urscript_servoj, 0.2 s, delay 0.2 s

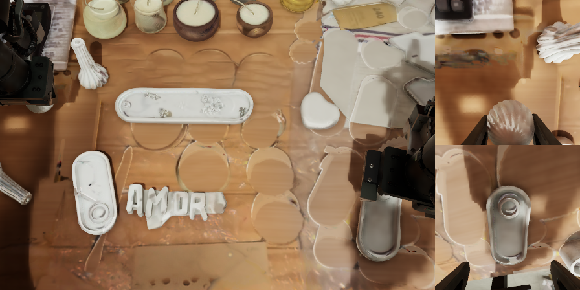R joints -22 88 61 -63 0 -7, 239 -317 78, 0 0 -100, -26 -97 0, 88. L joints 3 111 83 -47 0 3, 421 240 65, 25 0 -97, 0 -100 0, 46. Camera 43 -66 625, 46 1 -89, 1 -100 0
servoj([-0.3880, 1.5355, 1.0641, -1.0956, -0.0065, -0.1298]) # right
rq_move(16) # right
servoj([0.0526, 1.9427, 1.4506, -0.8234, 0.0087, 0.0516]) # left
rq_move(131) # left

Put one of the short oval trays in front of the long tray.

servoj([-0.3894, 1.5428, 1.0467, -1.0724, -0.0062, -0.1303]) # right
rq_move(21) # right
servoj([0.0373, 1.9451, 1.4591, -0.8314, 0.0075, 0.0333]) # left
rq_move(173) # left
